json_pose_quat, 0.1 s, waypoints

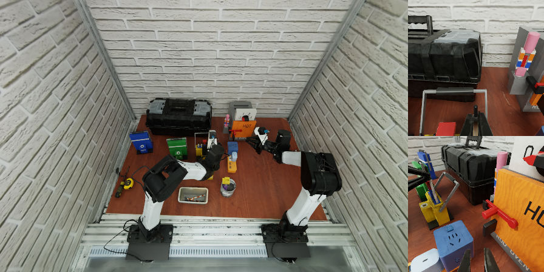R 442 -187 145, 53 82 -23, 84 -54 1, 13. L 432 25 161, 98 4 -17, 4 -100 0, 5. Camera -117 68 885, 62 0 -78, 0 -100 1
{"right": {"position": [0.442, -0.187, 0.145], "rotation": [0.297, -0.686, -0.377, -0.547], "gripper": 0.013}, "left": {"position": [0.432, 0.025, 0.161], "rotation": [0.014, -0.765, -0.014, -0.644], "gripper": 0.005}}

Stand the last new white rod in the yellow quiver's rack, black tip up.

{"right": {"position": [0.442, -0.189, 0.146], "rotation": [0.293, -0.687, -0.378, -0.547]}, "left": {"position": [0.432, 0.025, 0.153], "rotation": [0.015, -0.765, -0.013, -0.644], "gripper": 0.000}}
